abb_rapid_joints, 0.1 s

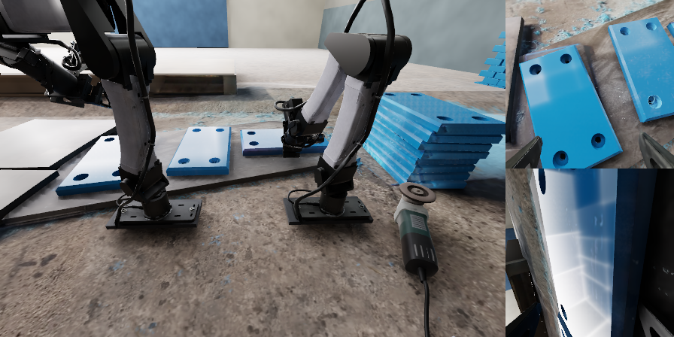R joints 16 85 22 24 18 101, 345 -180 48, 80 -8 -60, -60 1 -80, 92. L joints 67 80 78 -79 43 74, 205 422 239, 67 -14 -73, -19 -98 2, 91. Camera -416 4 419, 84 -4 -54, -4 -100 1
T_ROB_R: MoveAbsJ [16.5,84.8,21.7,23.8,17.7,101.0], vmax, fine, tool0;
T_ROB_R: g_MoveTo 91.8;
T_ROB_L: MoveAbsJ [67.2,80.2,78.4,-78.6,42.9,74.0], vmax, fine, tool0;
T_ROB_L: g_MoveTo 91.4;

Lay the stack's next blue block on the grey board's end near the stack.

T_ROB_R: MoveAbsJ [18.7,71.8,20.2,15.5,19.1,104.2], vmax, fine, tool0;
T_ROB_R: g_MoveTo 91.5;
T_ROB_L: g_MoveTo 91.8;
